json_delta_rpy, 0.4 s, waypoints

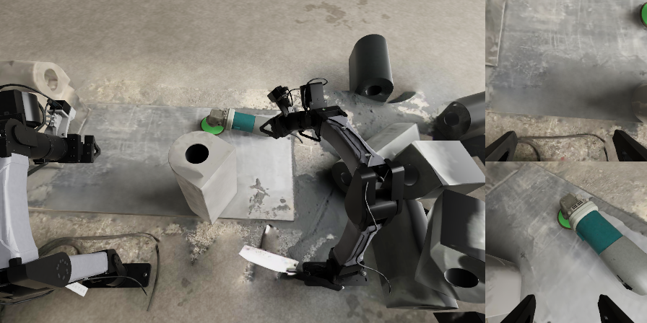R 443 -137 208, 36 70 -62, 70 -65 -32, 59. L 268 384 318, 46 0 -89, 2 -100 1, 92. Camera -107 -39 904, 51 -1 -86, -1 -100 1

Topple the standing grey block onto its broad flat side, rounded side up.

{"right": {"position": {"x": -62.5, "y": 7.9, "z": 61.7}, "rotation": {"roll": 15.8, "pitch": -10.8, "yaw": -23.4}, "grip": 0.36}, "left": {"position": {"x": -0.1, "y": 0.0, "z": 0.1}}}
